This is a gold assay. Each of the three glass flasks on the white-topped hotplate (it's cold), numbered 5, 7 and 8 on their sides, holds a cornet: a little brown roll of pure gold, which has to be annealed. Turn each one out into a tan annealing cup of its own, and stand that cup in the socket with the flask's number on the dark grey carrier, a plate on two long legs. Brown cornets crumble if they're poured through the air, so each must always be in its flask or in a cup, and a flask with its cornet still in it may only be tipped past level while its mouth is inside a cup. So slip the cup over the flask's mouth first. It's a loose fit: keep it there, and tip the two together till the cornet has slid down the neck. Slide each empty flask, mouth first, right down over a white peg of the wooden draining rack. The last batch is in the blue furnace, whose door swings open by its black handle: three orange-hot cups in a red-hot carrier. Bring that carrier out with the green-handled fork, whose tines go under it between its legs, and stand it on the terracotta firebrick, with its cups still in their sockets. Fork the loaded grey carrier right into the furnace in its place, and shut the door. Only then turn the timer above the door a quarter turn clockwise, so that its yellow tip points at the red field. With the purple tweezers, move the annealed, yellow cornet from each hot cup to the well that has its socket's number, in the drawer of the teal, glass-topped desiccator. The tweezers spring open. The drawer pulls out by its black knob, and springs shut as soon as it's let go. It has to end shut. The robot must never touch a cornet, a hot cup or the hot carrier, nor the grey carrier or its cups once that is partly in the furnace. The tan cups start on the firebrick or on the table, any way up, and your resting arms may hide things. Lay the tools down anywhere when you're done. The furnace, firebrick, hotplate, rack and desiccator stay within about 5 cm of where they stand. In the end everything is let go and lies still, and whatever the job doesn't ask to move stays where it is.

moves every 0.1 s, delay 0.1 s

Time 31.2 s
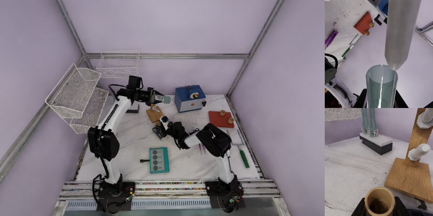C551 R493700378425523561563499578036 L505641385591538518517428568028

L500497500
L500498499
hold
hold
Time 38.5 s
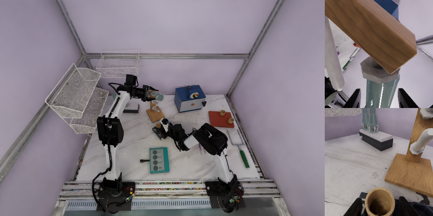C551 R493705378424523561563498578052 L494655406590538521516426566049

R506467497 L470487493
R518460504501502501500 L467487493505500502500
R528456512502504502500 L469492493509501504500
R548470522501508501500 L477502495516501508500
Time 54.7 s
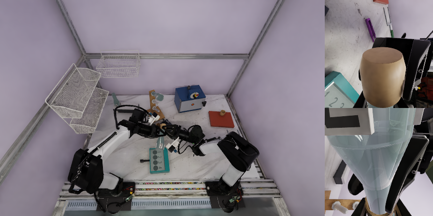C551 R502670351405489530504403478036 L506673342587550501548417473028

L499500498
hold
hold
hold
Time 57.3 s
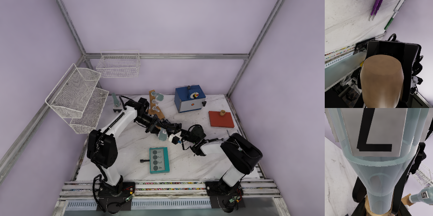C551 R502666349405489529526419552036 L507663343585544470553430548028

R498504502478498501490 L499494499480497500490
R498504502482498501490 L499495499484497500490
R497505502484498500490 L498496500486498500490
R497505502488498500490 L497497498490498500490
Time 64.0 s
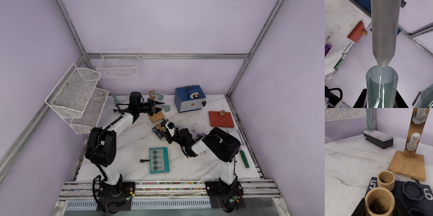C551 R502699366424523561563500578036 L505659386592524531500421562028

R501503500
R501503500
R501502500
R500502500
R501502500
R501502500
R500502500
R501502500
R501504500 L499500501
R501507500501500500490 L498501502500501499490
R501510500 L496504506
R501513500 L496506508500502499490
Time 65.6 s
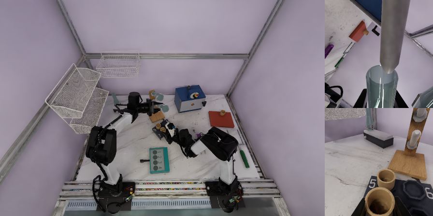C551 R502701367424523561563499578036 L503661387593524529500423563028

R502512499 L499502512
R502512499 L499503512
R501511499 L499504512
R501511499 L499504511
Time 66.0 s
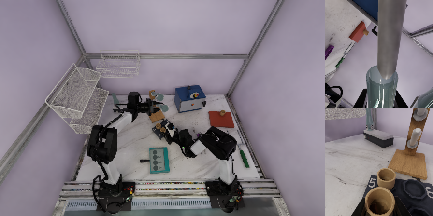C551 R502702367424522561563499578036 L503662388593523529500422562028

R502510499 L499503510
R502509499 L500503509
R501508499 L500502508
R501508498 L500503508
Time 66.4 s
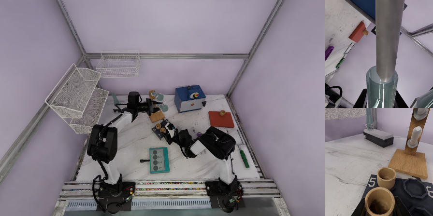C551 R502703367424522561563499578036 L503662389593523528500421562028

R501505499 L500502508
R501502499 L500502507
L501500504
L501498502
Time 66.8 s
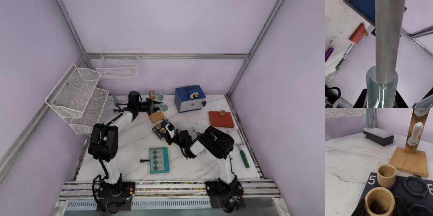C551 R502704367424522561563499578036 L502663390593523529500422562028

L501498501
hold
hold
L499502503
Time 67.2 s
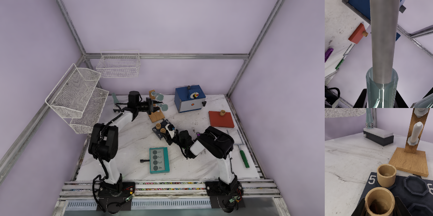C551 R502704366424522561563499578036 L502663391593523529500421562028

L498504505
L494509512
L491515518
L487518523
L488518521
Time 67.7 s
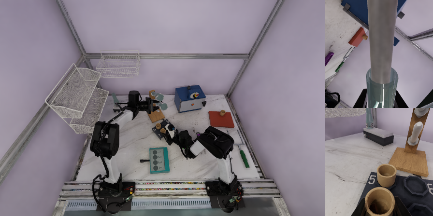C551 R502704366424522561563499578036 L501666395592524531500421562028

L492511513
L495506509501503499490
L496504507502504499490
L496504507501504499490
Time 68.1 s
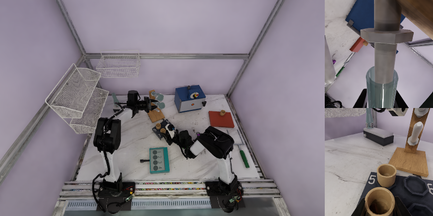C551 R502704366424522561563499578036 L497671402592524532500421562028

L496507505500503499490
L496507504
L497503500
L498503500499503499490
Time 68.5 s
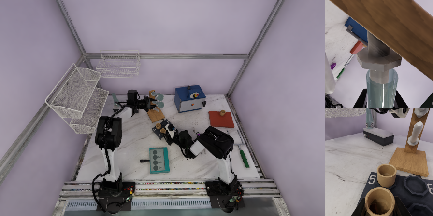C551 R502704366424522561563499578036 L496673405592524532500421561028

L498503501499503498490
L497505503499503498490
L497505502
L498503500
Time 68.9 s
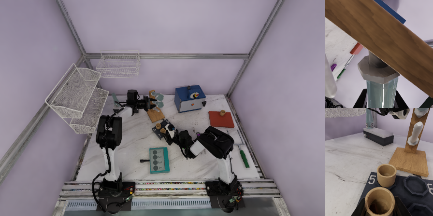C551 R502704366424522561563499578036 L495674406592524531500421561028

L500500498
L501498497500503499490
L501498496
L501499496
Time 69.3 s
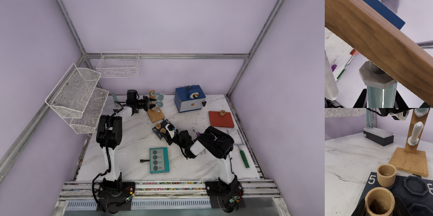C551 R502704366424522561563499578036 L495675407592524531500421561028

L500500496
L500501497
L500502498
L499502499
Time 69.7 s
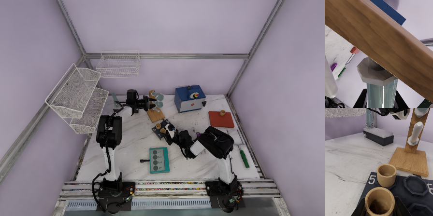C551 R502704366424522561563499578036 L495674406593523529500420560028

L499502500
L499502500
hold
hold
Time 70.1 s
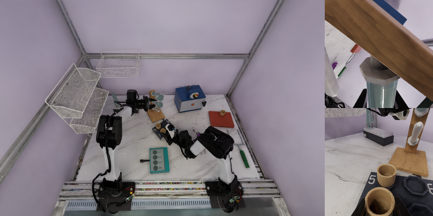C551 R502704366424522561563499578036 L495674406593523529501421561028

R500500500500500500514 L500500500500500500515
R500500500500500500512 L500500500500500500515
R500500500500500500509 L500500500500500500511
hold
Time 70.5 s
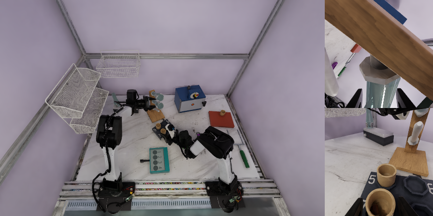C551 R502704366424522561563499578048 L495674406593523529501421561042

L500502500
L500502500
L500502500
L500502500
L500502500
L500502500
L500502500
L500502500
L500502500
L500502500
L500502500
L500502500
L500502500
L500502500
hold
L500502500
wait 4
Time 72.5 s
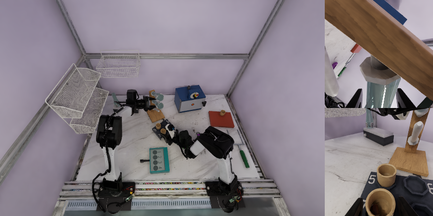C551 R502704366424522561563499578048 L495674406593523529501421561042

hold
R501495500500500500507 L496499499500500500510
R502491499500500500507 L491499498500500500510
R504479498 L478496494500500500506
R505464497 L467492490
R515455506503504502500 L463491488504499502500
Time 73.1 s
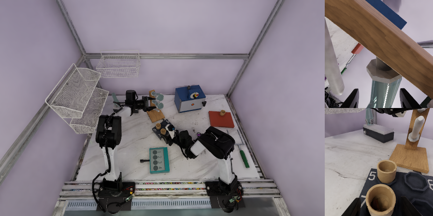C551 R503704366425525561563500578054 L491676406592524530500422562051

R525459513503507502500 L466487485509498504500
R544477524501513500500 L475487487518497509500
R559489533499517499500 L481490492524495513500
R567491535499520500500 L482496498528491518500
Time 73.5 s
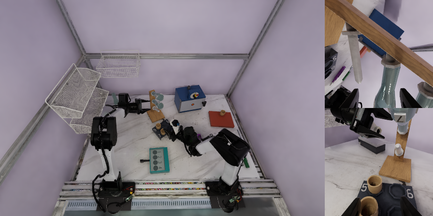C551 R511693370429521567569499573054 L480680404589528536501419559052

R568488534501520501500 L479499504531489521500
R567485529502520501500 L475497510533487523500
R568484526503520502500 L472492516535486524500
R568484522503520502500 L470488520535486526500
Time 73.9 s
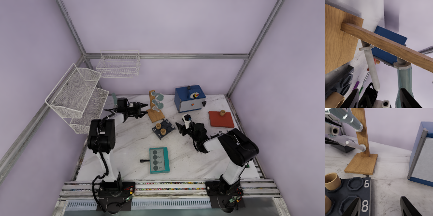C551 R534693382446523581583499555054 L475687402579535550513410542052

R569484520503520502500 L469485523535485527500
R568485518504520501500 L468482527535485528500
R568486518504520501500 L467480528534484529500
R568490517504520501500 L465477530533484530500
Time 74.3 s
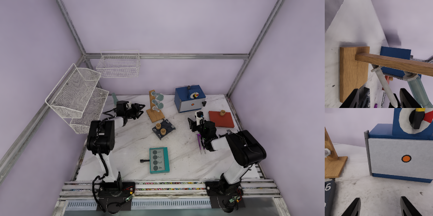C551 R554691389463522590593498538054 L468691406565539565530408525052

R568490518504520501500 L464477530532483531500
R568492518505519501500 L463477528529483532500
R568494519505519501500 L462480526527482532500
R569497521506519501500 L462483523524481532500
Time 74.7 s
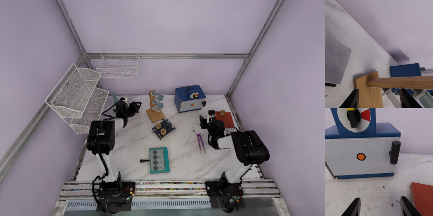C551 R579693394487523596599497514054 L458690414540536584556418508052

R569493523507519501500 L461485520522481532500
R572491521509520500500 L460486517520480532500
R573491518509520500500 L460483514519479531500
R563491513509517500500 L460480510518479531500
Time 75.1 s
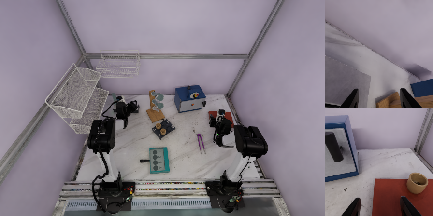C551 R602698400508524597600497493054 L447690418515530594577437507052

R552490510509513500500 L461478507517478531500
R530486508509508500500 L462476503515478530500
R515482507508504500500 L462476500514477530500
R506480507508502500500 L463476495511476529500
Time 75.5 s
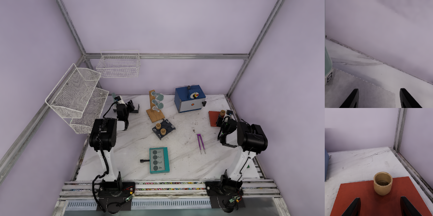C551 R617701401521523595598496480054 L436689419490520597590460518052

R504481507507501501500 L462477492510475528500
R504481507507501501500 L463478488508475526500
R504481507507501501500 L464479485507474525500
R504483505506501500500 L470480485505477521500
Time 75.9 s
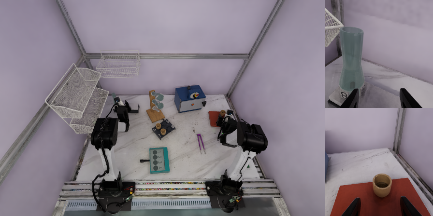C551 R617700402521521595598497479054 L426686417465510593592484536052

R503488503505501500500 L476481486504481517500
R503493501 L485483490504487511500
R502495500 L491485494504492507500
R502498500 L496489497504496504500
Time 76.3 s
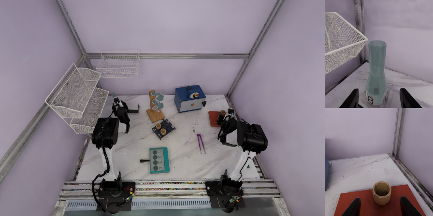C551 R618696403521517596598498479054 L419684414450502586586498550052

L499492499503498502500
L501493499503499501500
L501493500503499501500
L501494500
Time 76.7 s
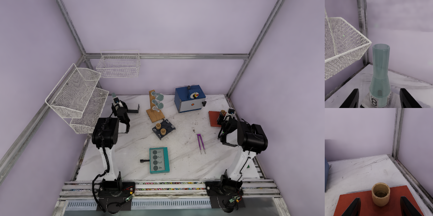C551 R618696403522516596598498478054 L418683413448500585585499552052

L501496500
L501497500
hold
hold
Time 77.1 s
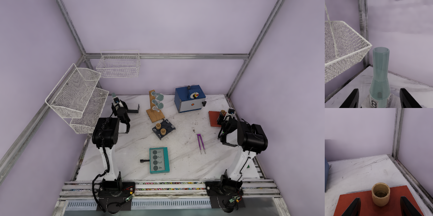C551 R618696403522516596598498478054 L418682413447498585585499553052

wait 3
R500502502 L498500504
R501504504 L497500507
R503511510 L492500515
R504519514 L488498521
R503520511 L489498519
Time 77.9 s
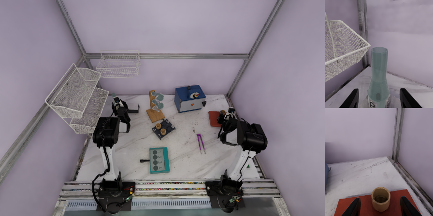C551 R619695405522514596598498478054 L418682414447498585585499553052

R503519509 L488501517
R502514508 L489503516
R503514509 L490503517
R502516507 L491503515497501500500
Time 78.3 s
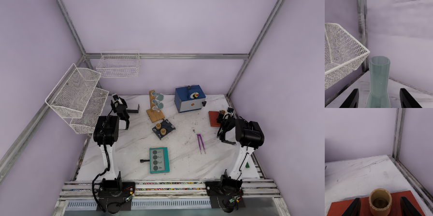C551 R620700409522515596598498478054 L415681420446496584584498554052

R501515506 L492503513
R500511503 L495503510
R500511503 L495504510
R500511503 L494503510
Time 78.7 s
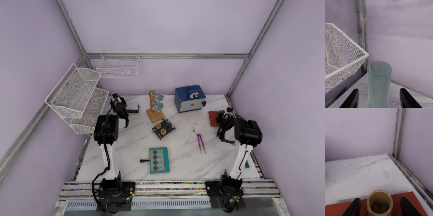C551 R621702411522515596597498478054 L414681423446497584584498554052

R501513505498500501500 L492502511
R501514504 L492502510
R500512502 L494502507
R499512499 L496502505
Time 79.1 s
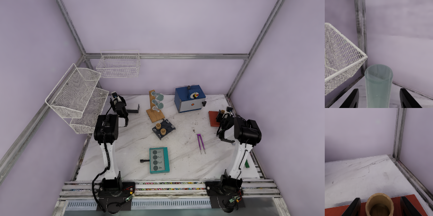C551 R621702413522514596597498478054 L412681425446497584584498554052

R499512498 L497502504
R499511498 L497501504
R499511498 L497501504
R499510499 L497501503
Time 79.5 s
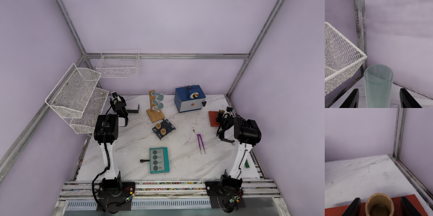C551 R621703413522515596597498478054 L412681425447497584584499553052

R499508499 L498501502
R499505499 L499502501
R499503499
R499502499
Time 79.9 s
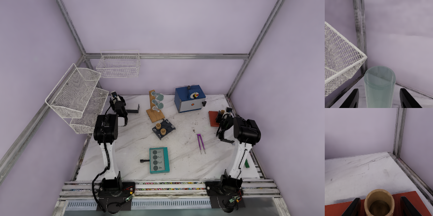C551 R621705413522516596597498478054 L412682426447499585585499553052

R499502499
R499502499
R499502499
R499502499
R499502499
R499502499
R499502499
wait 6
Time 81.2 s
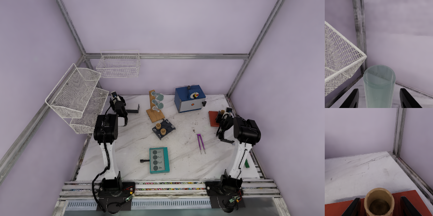C551 R621705413522517596597498478054 L412682426447499585585499553052

R500500500500500500470 L500499500501500500463
R500500500500500500470 L500499500501500500463
R500500500500500500484 L500499500501500500481
R500499500501500500489 L500499500500500500488
